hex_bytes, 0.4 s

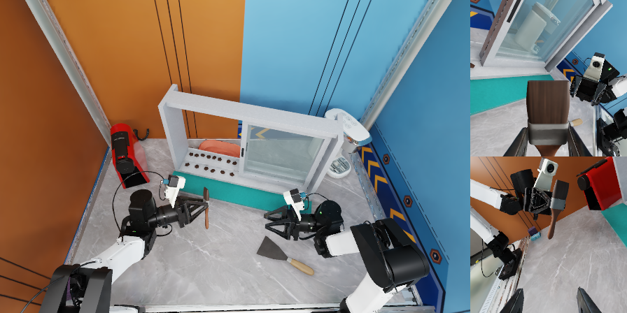R 129 742 327, -100 2 4, 4 47 88, 48. L -80 712 368, 90 14 40, 40 -61 -69, 36. Camera 901, 3 78 62, 100 -3 0

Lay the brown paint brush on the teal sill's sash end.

7F77FE7FE80D80D7F37F47B4941A8A5C27A889BFFF
